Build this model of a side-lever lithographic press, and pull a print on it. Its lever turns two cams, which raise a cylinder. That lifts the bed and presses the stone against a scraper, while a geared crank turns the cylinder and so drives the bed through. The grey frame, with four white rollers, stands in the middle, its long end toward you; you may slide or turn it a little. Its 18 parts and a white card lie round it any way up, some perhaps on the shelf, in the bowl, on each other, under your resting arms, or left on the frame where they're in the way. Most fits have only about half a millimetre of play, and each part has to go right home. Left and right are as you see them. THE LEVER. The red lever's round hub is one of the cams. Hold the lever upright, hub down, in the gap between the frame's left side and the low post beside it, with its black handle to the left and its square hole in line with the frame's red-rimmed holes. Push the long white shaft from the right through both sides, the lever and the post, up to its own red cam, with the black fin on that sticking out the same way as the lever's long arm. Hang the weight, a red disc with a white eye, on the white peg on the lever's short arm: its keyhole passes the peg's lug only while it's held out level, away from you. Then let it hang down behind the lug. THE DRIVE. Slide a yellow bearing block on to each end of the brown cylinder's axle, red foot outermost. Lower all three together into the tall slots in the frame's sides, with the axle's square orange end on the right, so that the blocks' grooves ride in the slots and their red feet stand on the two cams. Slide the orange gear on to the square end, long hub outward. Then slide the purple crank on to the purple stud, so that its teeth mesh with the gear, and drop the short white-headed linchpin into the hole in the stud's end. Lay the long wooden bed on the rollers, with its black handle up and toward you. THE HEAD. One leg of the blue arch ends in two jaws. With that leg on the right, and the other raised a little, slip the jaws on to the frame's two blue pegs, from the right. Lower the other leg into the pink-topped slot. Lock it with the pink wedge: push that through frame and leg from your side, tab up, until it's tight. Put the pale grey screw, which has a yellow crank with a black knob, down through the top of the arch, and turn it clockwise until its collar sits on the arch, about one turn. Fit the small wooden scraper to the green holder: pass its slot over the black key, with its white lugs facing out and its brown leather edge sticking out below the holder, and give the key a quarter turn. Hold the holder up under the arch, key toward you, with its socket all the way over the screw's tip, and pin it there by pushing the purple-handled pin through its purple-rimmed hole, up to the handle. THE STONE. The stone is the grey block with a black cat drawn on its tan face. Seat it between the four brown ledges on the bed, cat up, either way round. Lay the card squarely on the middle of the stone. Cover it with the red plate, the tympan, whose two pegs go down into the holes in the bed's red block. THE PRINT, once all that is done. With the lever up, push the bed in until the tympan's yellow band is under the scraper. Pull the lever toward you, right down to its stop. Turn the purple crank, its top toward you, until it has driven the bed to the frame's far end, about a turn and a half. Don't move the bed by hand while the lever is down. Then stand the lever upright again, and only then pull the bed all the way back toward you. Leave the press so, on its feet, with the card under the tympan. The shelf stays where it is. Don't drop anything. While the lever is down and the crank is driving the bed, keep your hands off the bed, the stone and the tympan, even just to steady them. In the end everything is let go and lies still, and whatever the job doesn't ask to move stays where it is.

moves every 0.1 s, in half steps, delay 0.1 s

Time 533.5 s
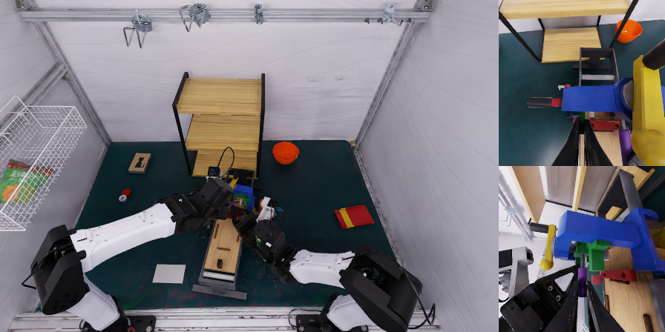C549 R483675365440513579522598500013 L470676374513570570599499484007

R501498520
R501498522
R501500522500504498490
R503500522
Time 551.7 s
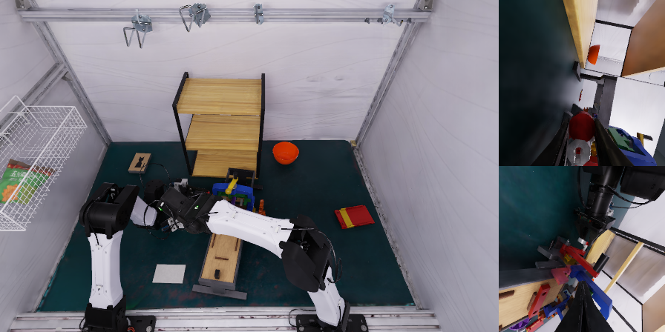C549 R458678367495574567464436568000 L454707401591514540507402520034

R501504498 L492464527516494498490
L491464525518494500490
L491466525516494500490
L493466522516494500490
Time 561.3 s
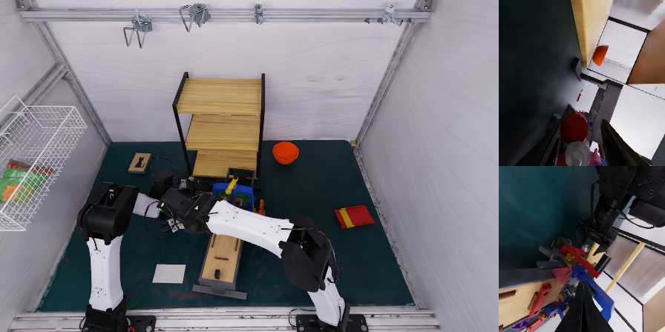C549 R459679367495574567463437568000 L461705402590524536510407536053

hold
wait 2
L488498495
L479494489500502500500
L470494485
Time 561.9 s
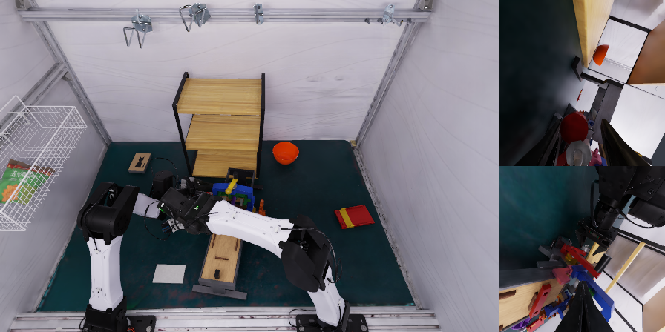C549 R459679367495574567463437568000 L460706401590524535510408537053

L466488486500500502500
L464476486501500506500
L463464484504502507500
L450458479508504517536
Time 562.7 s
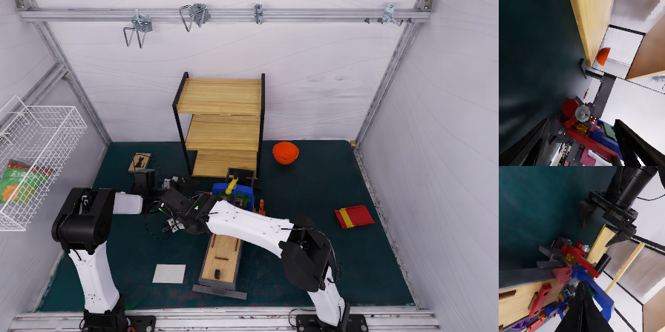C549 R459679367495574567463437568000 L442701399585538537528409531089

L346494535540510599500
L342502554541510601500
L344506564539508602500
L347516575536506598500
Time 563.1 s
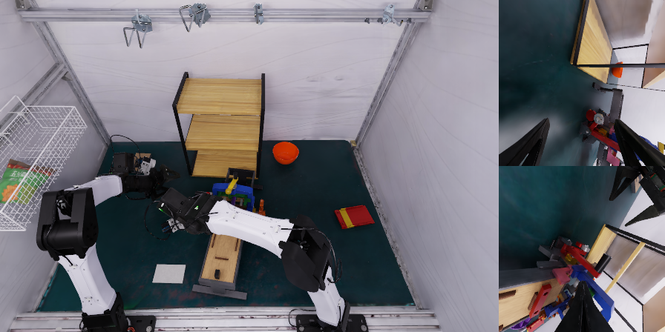C549 R459679367495574567463437568000 L415695412559562551570429506089

L349528583531504595500
L355534590528502590500
L357526598527500586500
L371518598525500578500
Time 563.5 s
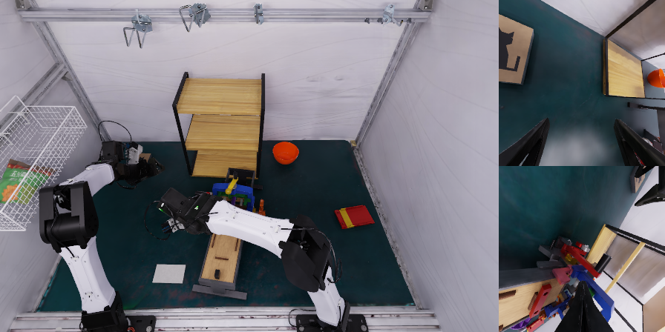C549 R459679367495574567463437568000 L397700425536572560590458497089

L383512598525500570500
L397510592523500562500
L406508588522498557500
L423506574517498545500
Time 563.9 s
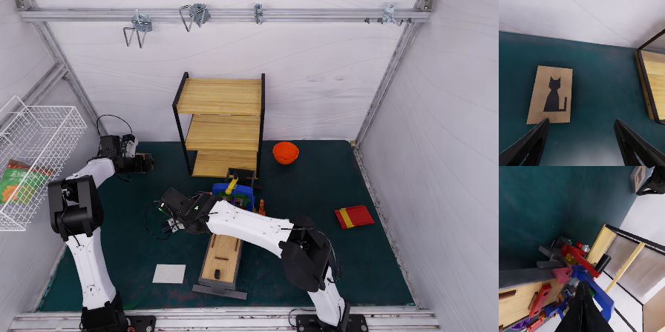C549 R459679367495574567463437568000 L382704441514572568599488492089

L436502560513496536500
L459500543509496522500
L475500533506496515500
L482498521504496509500
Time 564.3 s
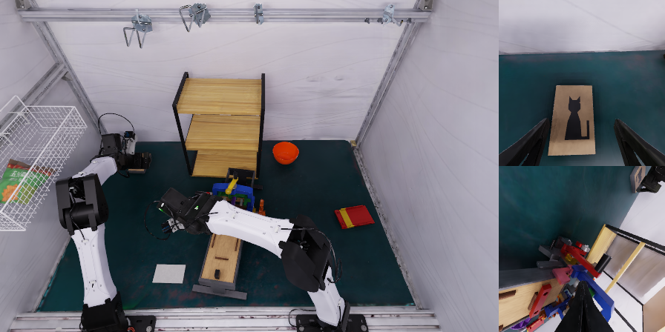C549 R459679367495574567463437568000 L378707447508570571600497492089

L485494516504496507500
L488492509502496508500
L488488509502496508500
L488488509504498507500
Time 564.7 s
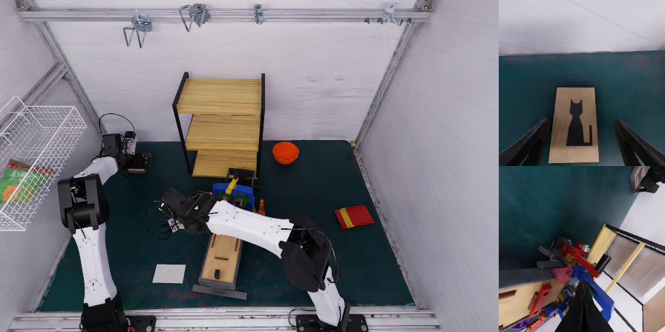C549 R459679367495574567463437568000 L377707448507570571600497492089

L490490509501498506500
L491494506
L493498504
L497504497
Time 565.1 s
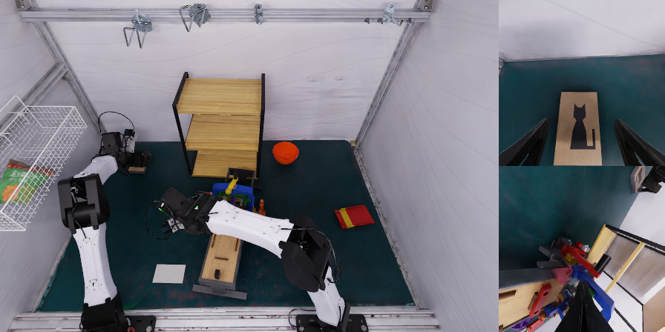C549 R459679367495574567463437568000 L376705450505569573600500493089

L501508494
L501506494
L501506496
L501504498
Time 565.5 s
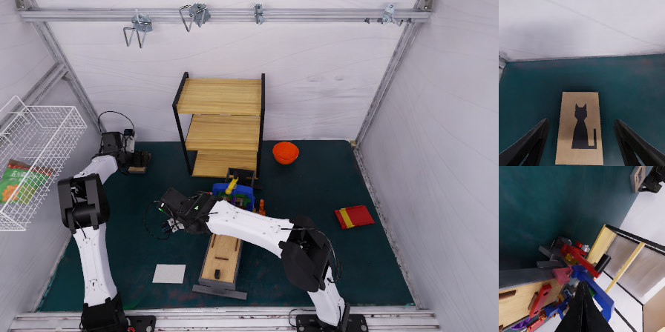C549 R459679367495574567463437568000 L376706449505569572600500493089

hold
hold
hold
L496510491502500500500
L491518481
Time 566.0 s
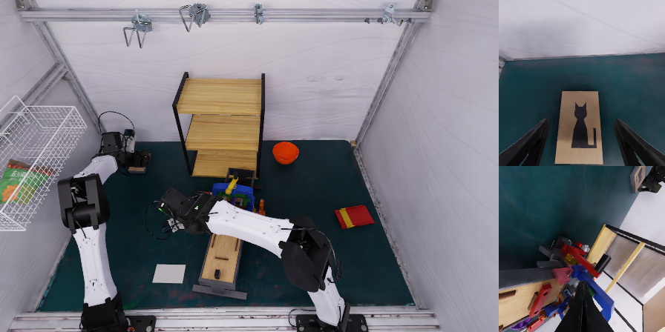C549 R459679367495574567463437568000 L376708448505570571600500493089

L492530483
L491520496504500499500
L497500521510500500500
L503506532508502500500
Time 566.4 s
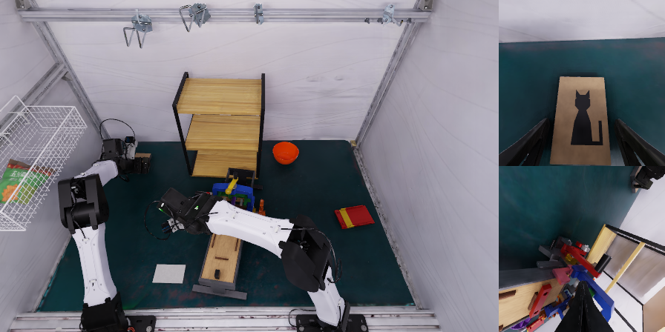C549 R459679367495574567463437568000 L375713446505572570600500494089

L505508528506502499500
L503498520506502499500
L502492510
L506492507
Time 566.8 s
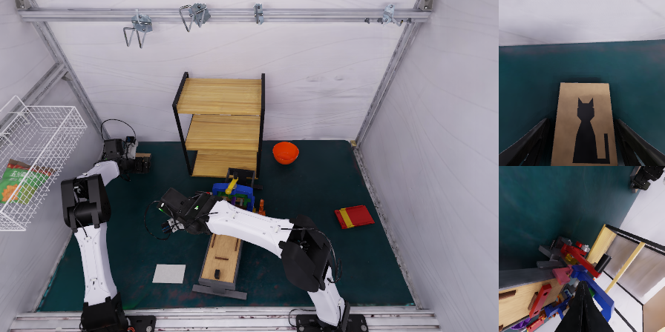C549 R459679367495574567463437568000 L374715448504571570600500494089

L506492507
L506492507
L504492507
L504492507
L501492506
L501494504
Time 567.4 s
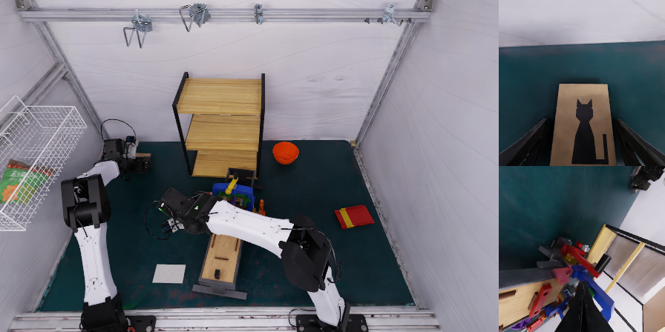C549 R459679367495574567463437568000 L375714449505570571600500493089

L499496502
L500496502
hold
hold
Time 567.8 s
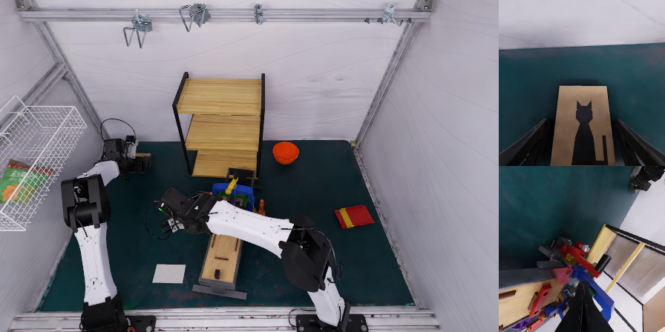C549 R459679367495574567463437568000 L375714449505570571600500493089

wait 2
L500502498500498500460
L500502498500500500460
L500504498500500500460
L500504498498500500460
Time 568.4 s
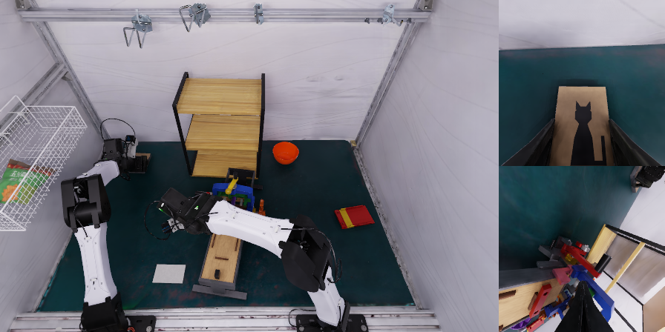C549 R459679367495574567463437568000 L375714449506570572600499493068

L500504498498500500460
L500504498498500500460
hold
hold
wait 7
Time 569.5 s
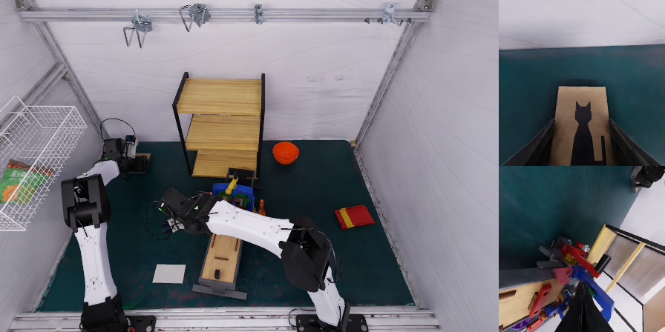C549 R459679367495574567463437568000 L375714449506570571600499493068

R512478489496492507500 L501496498
R523458476491484514500 L501490496498498499490
R549428455492476527500 L508470484
R564388448495470540500 L514450472
R580382430502462553500 L533428439495498497490
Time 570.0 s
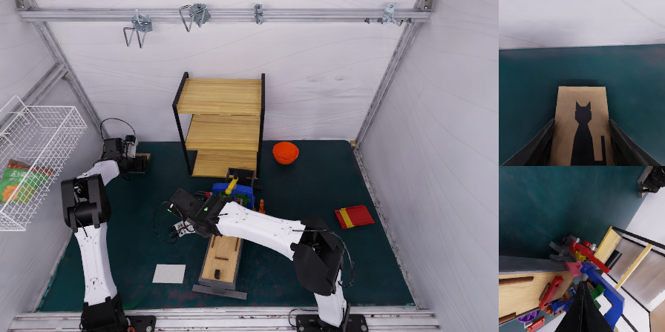C549 R467676361487579560460440570000 L375714449506570571600499493068

R585396418506456558500 L550408408495498497490
R588446403511450555500 L566396390495500497490
R579478399515448554500 L571388391501500498490
R563520401523448552500 L571390393503498497490
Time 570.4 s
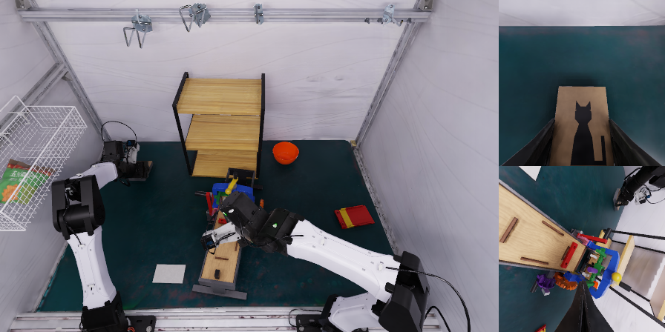C549 R490670344454570555464429560000 L385706429508577563600496493068

R552542406527450551500 L568400389503496497490
R531556423527456545500 L570412387501496498490
R518556438528462539500 L571420384500496500490
R505544460523472529500 L573426384500494500490
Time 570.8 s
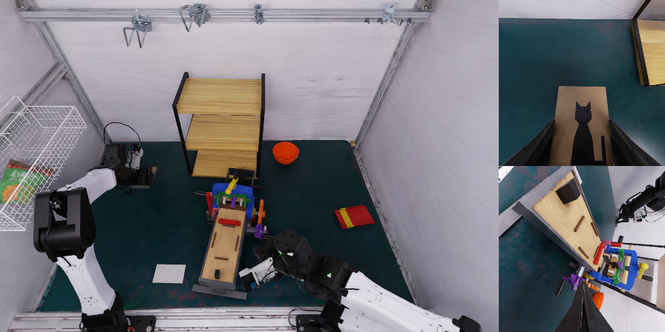C549 R500685331436557550467420549000 L396697412508579560600495493068

R502538475518482523500 L575432384500494500490
R493506489514488517500 L575438384500492500490
R489482498512492516500 L573444384498490500490
R484466504512494516500 L574450386500490502490
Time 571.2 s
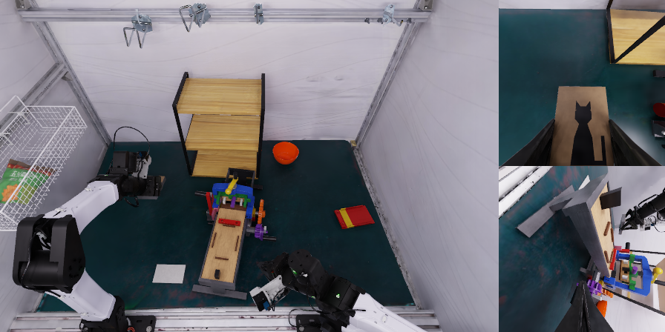C549 R502693327430553548467417544000 L411688394509581558600495492068

R487468505510496514500 L572456386500488502490
R488472503509496512500 L572460388501486504490
R490476502507498511500 L573462390503486503490
R494480501506498509500 L568466397505486503490
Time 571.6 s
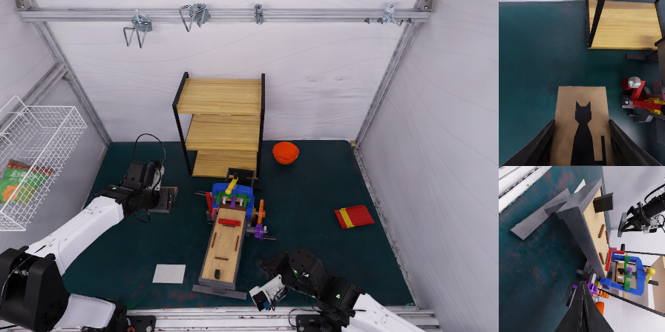C549 R501691328428549548470414542000 L427682377509582557599496490068

R496488501503498505500 L560470406507484503490
R498496500 L560474414509482502490
L565474419513482501490
L573472427516486500490
